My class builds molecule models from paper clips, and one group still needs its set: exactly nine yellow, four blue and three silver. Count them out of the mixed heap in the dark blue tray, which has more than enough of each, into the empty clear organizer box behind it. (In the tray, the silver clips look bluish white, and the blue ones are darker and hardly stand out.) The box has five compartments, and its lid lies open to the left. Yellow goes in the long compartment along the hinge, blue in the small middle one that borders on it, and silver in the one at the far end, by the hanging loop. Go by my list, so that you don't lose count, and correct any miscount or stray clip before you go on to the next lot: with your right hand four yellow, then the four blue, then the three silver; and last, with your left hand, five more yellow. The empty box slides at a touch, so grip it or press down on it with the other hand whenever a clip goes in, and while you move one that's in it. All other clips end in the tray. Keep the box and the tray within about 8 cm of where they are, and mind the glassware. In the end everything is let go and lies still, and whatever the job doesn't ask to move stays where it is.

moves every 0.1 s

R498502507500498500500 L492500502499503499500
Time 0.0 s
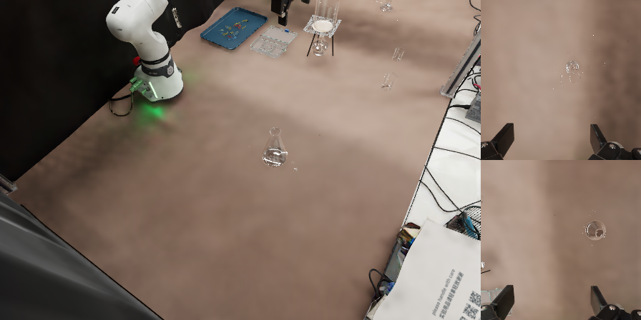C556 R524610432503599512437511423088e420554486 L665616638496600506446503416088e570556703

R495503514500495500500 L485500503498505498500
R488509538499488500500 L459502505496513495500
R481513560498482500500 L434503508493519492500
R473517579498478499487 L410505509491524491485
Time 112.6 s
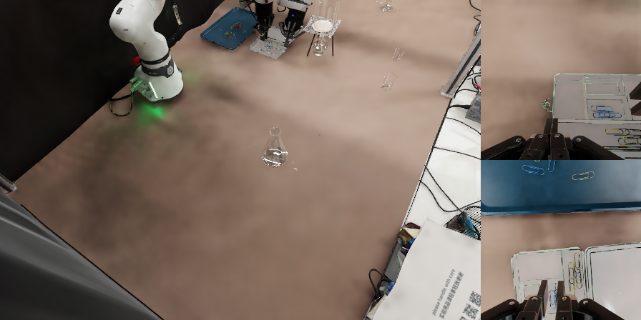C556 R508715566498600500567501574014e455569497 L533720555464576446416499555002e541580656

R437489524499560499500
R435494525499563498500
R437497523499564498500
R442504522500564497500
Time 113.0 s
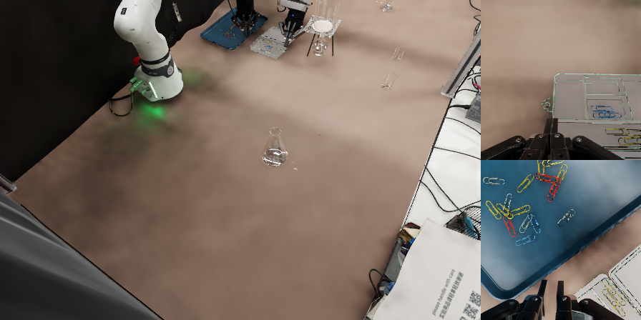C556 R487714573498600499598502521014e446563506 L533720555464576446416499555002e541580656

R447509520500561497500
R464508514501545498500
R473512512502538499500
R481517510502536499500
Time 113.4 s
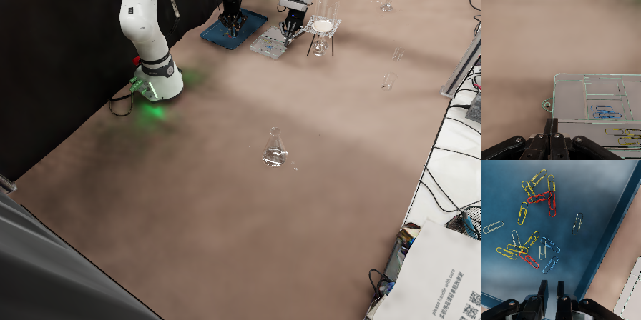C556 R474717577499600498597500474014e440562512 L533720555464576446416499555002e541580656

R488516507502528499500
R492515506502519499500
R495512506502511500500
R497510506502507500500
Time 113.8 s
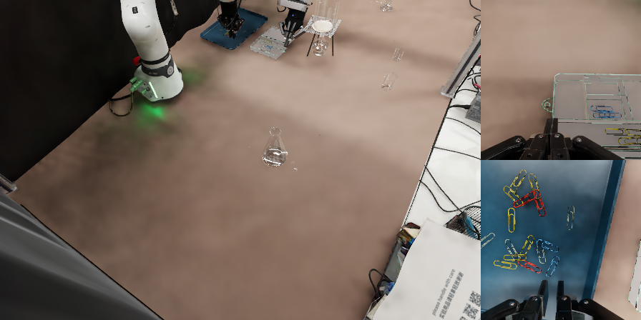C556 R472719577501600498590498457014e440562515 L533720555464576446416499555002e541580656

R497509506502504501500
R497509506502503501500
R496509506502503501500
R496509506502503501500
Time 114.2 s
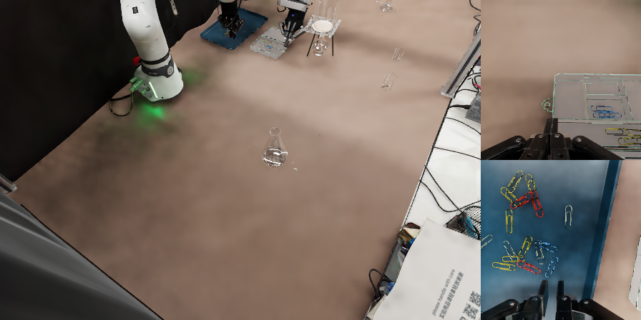C556 R472719577501600498589498455014e440562515 L533720555464576446416499555002e541580656

R496508506
R497506504
R500503503
R502500502
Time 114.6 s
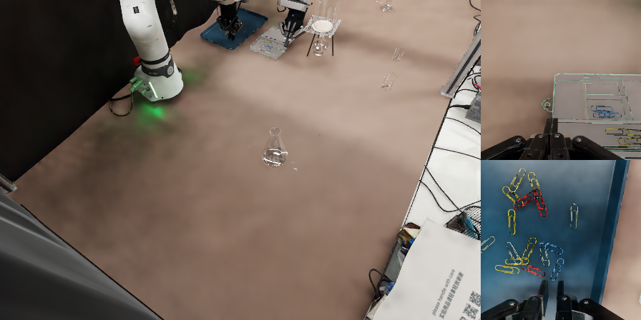C556 R471721578500600500589500454014e442564516 L533720555464576446416499555002e541580656

R503499502
R503498502
R502499501
hold
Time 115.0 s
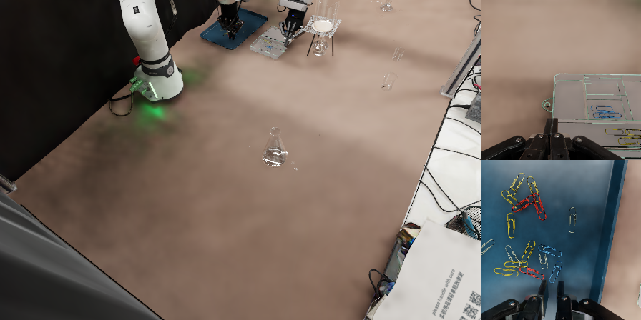C556 R472721579500600500589500454014e442564516 L533720555464576446416499555002e541580656

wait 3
R499496499
R499493499
R502491501500506500500
R504489503500513500500
R509493506500524500500
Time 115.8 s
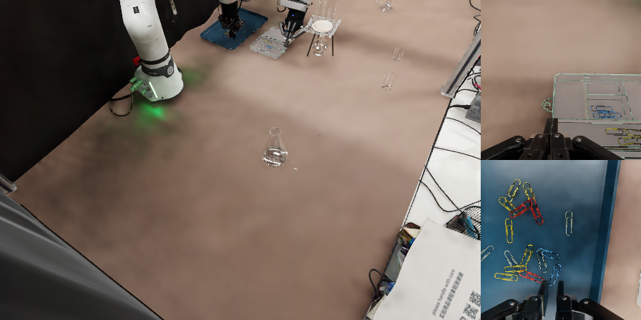C556 R473720580501600501585500447014e442564517 L533720555464576446416499555002e541580656

R512497509499533501500
R509500508499529501500
R505504506499522501500
R500504504500513502500
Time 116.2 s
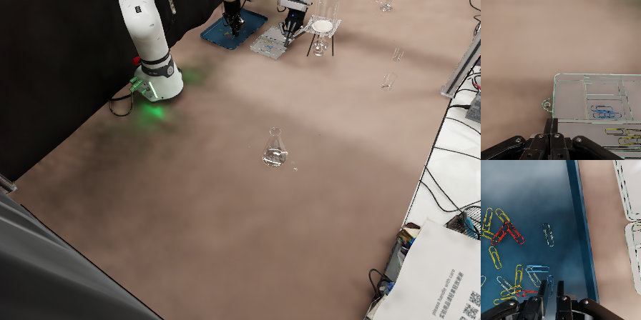C556 R476720582502600500568499427014e442564518 L533720555464576446416499555002e541580656

R498504501500507502500
R498502500500504502500
R499500500500503502500
hold
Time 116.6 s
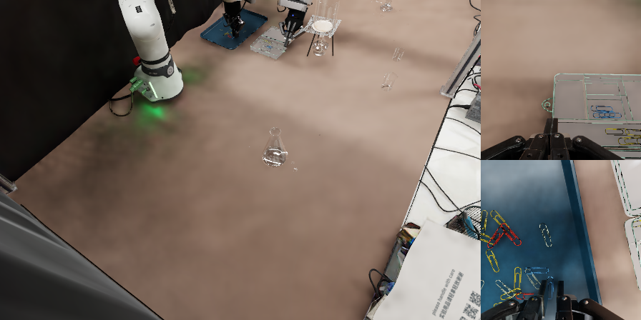C556 R476721582501600500566499425014e442565519 L533720555464576446416499555002e541580656

hold
hold
hold
hold
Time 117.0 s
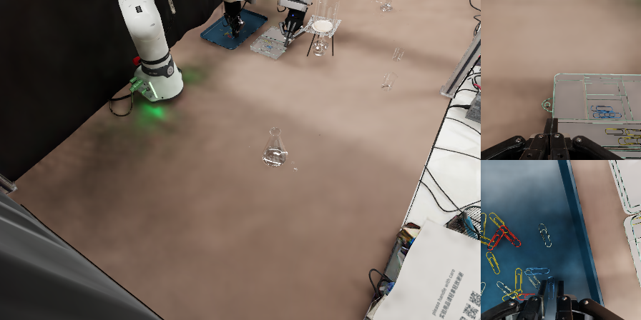C556 R475721582500600500564500423014e442565519 L533720555464576446416499555002e541580656

hold
hold
hold
hold
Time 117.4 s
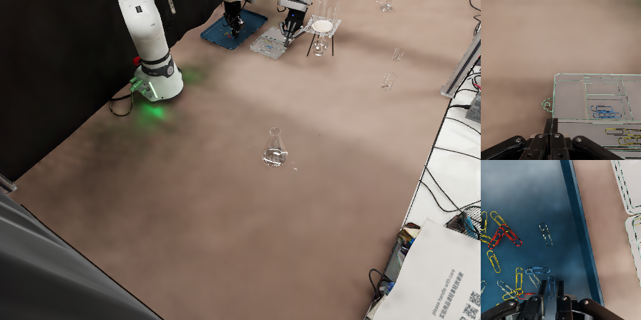C556 R475721582500600500565500424014e442565519 L533720555464576446416499555002e541580656

hold
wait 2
R501496499500500500510
R501493499500500500510
R501492499500495499510
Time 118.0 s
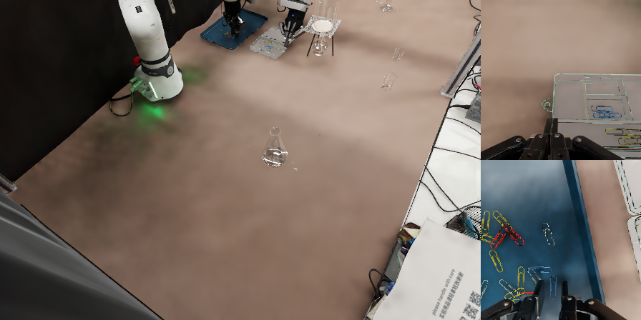C556 R475721583499600500565501424024e442565519 L533720555464576446416499555002e541580656

R501491499500490499500
R501489501500474499500
R501487504500460499500
R502488508500448498500
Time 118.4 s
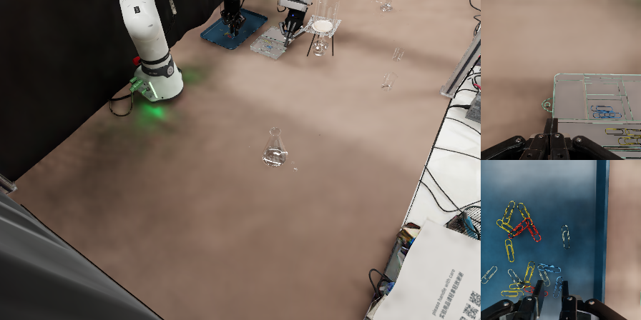C556 R474719585498600500584501446024e443564518 L533720555464576446416499555002e541580656

R502490510500443498500
R502494512500440498500
R503499513500438498500
R503505514501439499500
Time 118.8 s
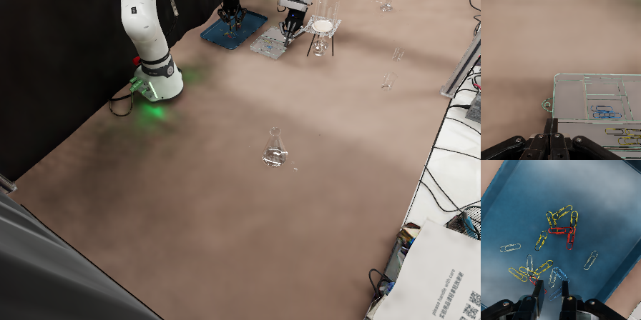C556 R474716589500600499600500506024e444565516 L533720555464576446416499555002e541580656

R503511514501439499500
R503514511501448500500
R502515508501455500500
R503513506501469500500
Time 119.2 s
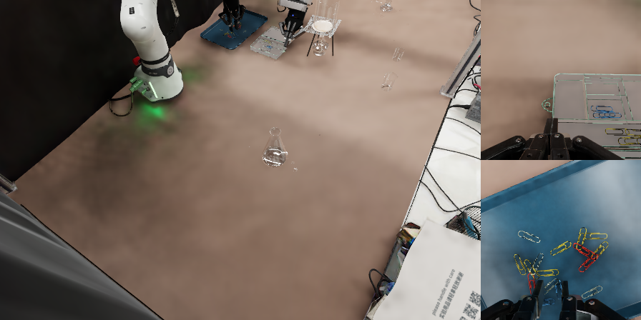C556 R474719591500600500583500556024e449568515 L533720555464576446416499555002e541580656

R503509504501480500500
R503505502500490499500
R503503501500494499500
R503502501500497499500
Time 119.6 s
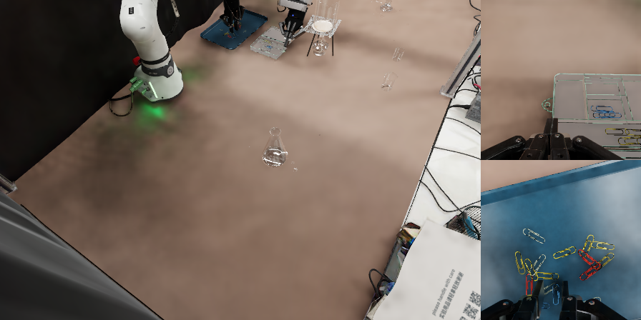C556 R474720592499600500576501566024e452569515 L533720555464576446416499555002e541580656

R503502501
R503502500
R502502500
R501502500
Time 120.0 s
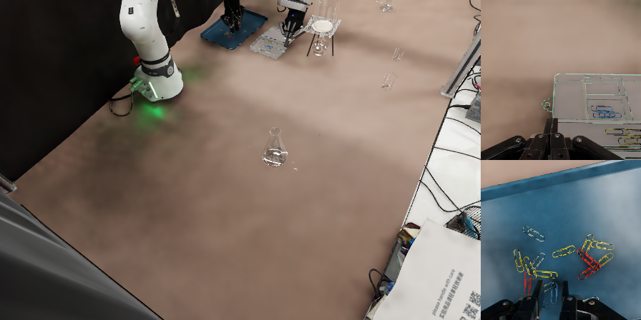C556 R475720592500600500574500567024e453570515 L533720555464576446416499555002e541580656

hold
hold
hold
hold
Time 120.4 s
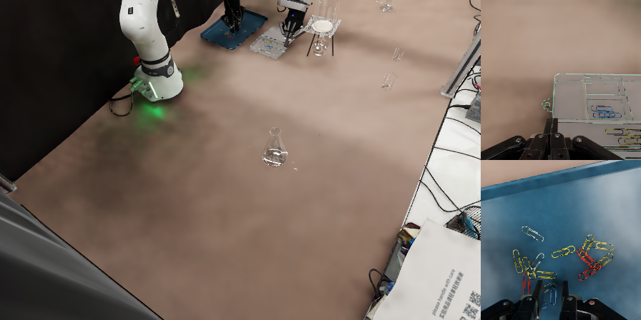C556 R475721592499600500574501567024e453570515 L533720555464576446416499555002e541580656

hold
hold
hold
hold
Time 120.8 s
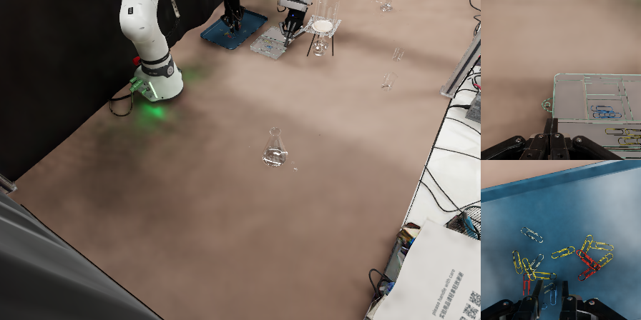C556 R475721592499600500575500567024e453570515 L533720555464576446416499555002e541580656

R500502500
R501504500500499499500
R500505500
R500506500
R500505501
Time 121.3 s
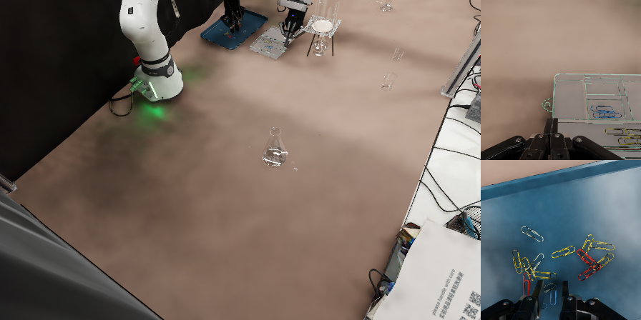C556 R475721592500600500574500567024e454571515 L533720555464576446416499555002e541580656

R500505501
R500504502
R501503502
R501503502
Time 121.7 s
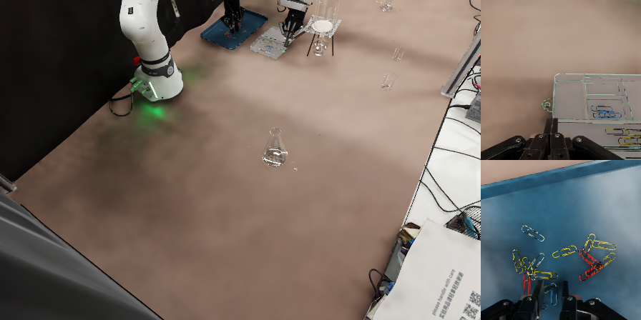C556 R475722592500600499574500567024e454571515 L533720555464576446416499555002e541580656

R500502503
R500501503
hold
hold
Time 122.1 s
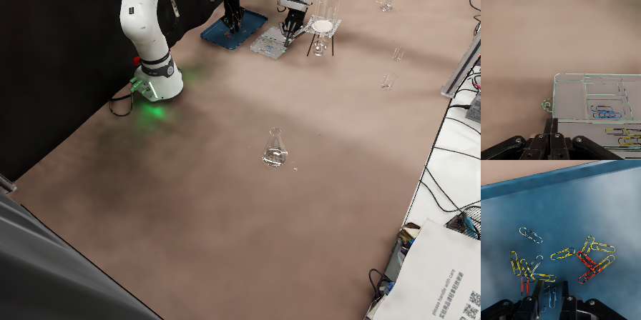C556 R475722593500600500574500567024e454571516 L533720555464576446416499555002e541580656

hold
R500502499
R500503499
R499503499
R499502500
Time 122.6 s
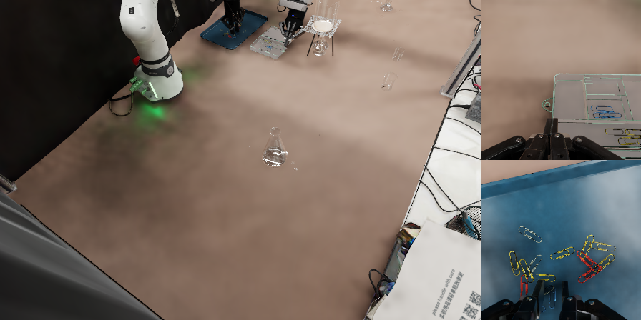C556 R475723592500600500574500567024e454571516 L533720555464576446416499555002e541580656

hold
hold
R500501500
R500502500
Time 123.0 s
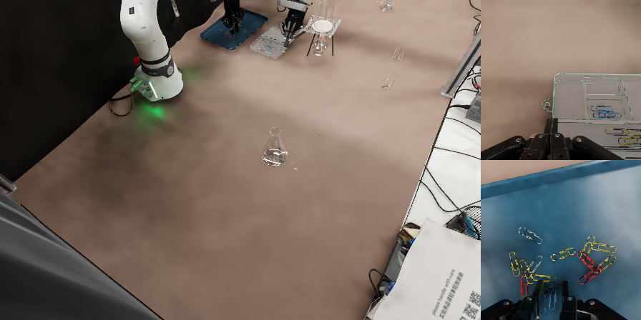C556 R475723593500600500574500567024e454572516 L533720555464576446416499555002e541580656

R500502500500500500483
R500502500500500500483
R500501500500500500483
hold
